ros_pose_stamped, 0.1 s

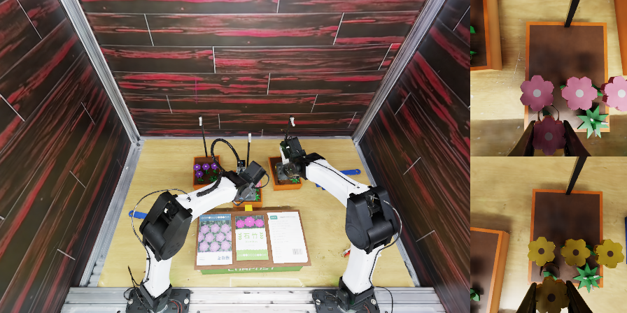R 446 -146 117, 49 7 -87, 14 -99 0, 31. L 365 32 97, 48 -2 -88, -1 -100 1, 30. Camera -116 53 914, 63 0 -78, 0 -100 0
right_pose: {position: {x: 0.4458, y: -0.1463, z: 0.1168}, orientation: {x: -0.964, y: -0.067, z: -0.256, w: 0.018}}
right_gripper: {position: 0.0310}
left_pose: {position: {x: 0.3648, y: 0.0321, z: 0.0970}, orientation: {x: 0.969, y: -0.006, z: 0.248, w: 0.008}}
left_gripper: {position: 0.0299}

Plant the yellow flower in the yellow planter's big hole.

right_pose: {position: {x: 0.4460, y: -0.1461, z: 0.1091}, orientation: {x: -0.964, y: -0.068, z: -0.256, w: 0.018}}
right_gripper: {position: 0.0160}
left_gripper: {position: 0.0162}
